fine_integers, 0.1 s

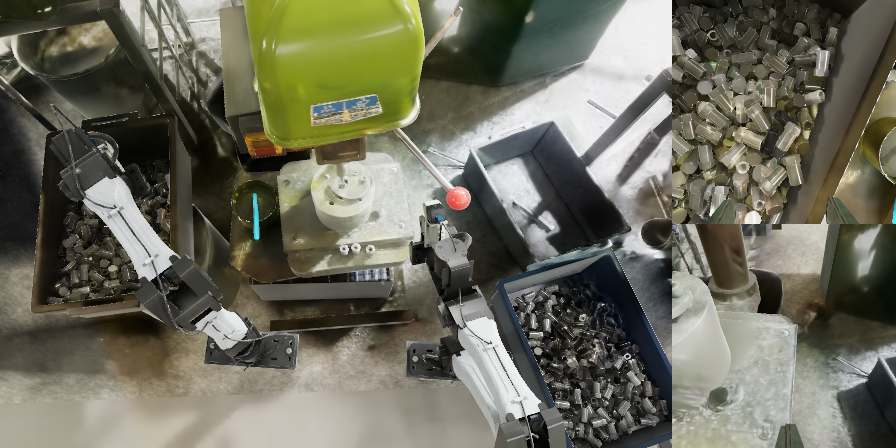R 280 -138 153, 88 26 -40, 28 -96 0, 0. L 276 474 230, 27 16 -95, 55 -84 1, 50. Camera -102 -1 1170, 34 5 -94, 7 -100 -3
27997,-13814,15277,-24783,-3508,-16230,0,27570,47377,22970,-28989,-8716,-4716,5044

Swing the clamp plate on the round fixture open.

28619,-10943,17275,-24532,-3245,-16415,0,27464,49868,23111,-28440,-9464,-4945,3676
